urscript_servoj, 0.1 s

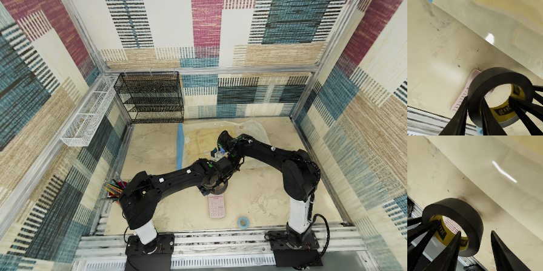R joints 38 111 87 -62 -18 -2, 269 -30 85, -16 29 -94, 61 -72 -32, 49. L joints -56 97 71 -55 -10 -89, 215 45 91, 22 -2 -98, 55 -82 14, 21. Camera -122 65 874, 64 0 -77, -3 -100 -2
servoj([0.6574, 1.9452, 1.5219, -1.0855, -0.3200, -0.0393]) # right
rq_move(121) # right
servoj([-0.9729, 1.6945, 1.2309, -0.9542, -0.1785, -1.5586]) # left
rq_move(198) # left

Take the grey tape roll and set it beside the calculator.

servoj([0.6617, 1.9409, 1.5210, -1.0825, -0.3176, -0.0312]) # right
rq_move(124) # right
rq_move(212) # left
